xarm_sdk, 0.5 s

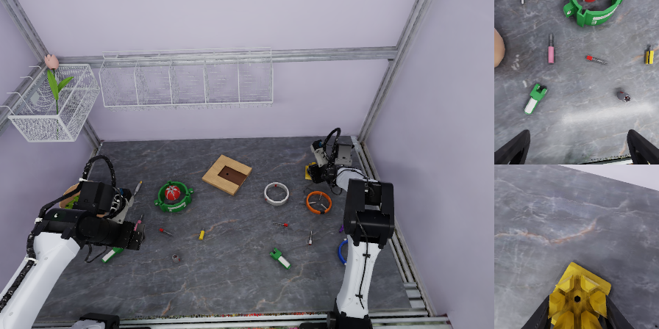R 556 -333 30, 66 24 -71, 34 -94 0, 48. L 236 269 163, 33 -6 -94, -16 -99 1, 93. Camera -106 -60 888, 63 -1 -78, -2 -100 -1
right.set_servo_cartesian([555.9, -332.6, 30.2, 179.9, -45.0, 20.1])
right.set_gripper_position(437)
left.set_servo_cartesian([235.5, 269.1, 162.5, 179.7, -19.6, -9.3])
left.set_gripper_position(850)

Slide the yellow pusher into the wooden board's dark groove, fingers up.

right.set_servo_cartesian([537.9, -313.9, 90.3, 183.1, -39.6, 15.5])
right.set_gripper_position(36)
left.set_servo_cartesian([290.1, 236.6, 214.3, 172.2, -23.5, -8.4])
left.set_gripper_position(639)
